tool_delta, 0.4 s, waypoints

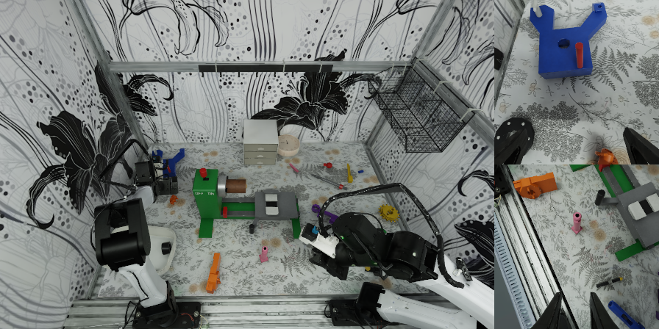R 189 665 230, -50 83 25, 44 0 90, 30. L -348 804 570, -8 74 67, 100 5 7, 94. Camera 884, 0 77 64, 100 0 0

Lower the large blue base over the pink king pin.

R505502509500500500499 L528481575504534490500
